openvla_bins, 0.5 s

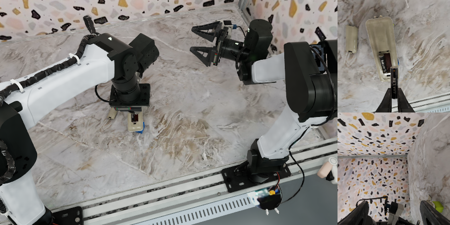R 79 -220 713, -93 -32 21, 1 52 86, 74. L -95 -7 680, 5 45 89, 100 -1 -5, 9. Camera 698, 0 -50 -86

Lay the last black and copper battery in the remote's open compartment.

128 128 128 128 128 128 202 130 131 138 125 123 123 10
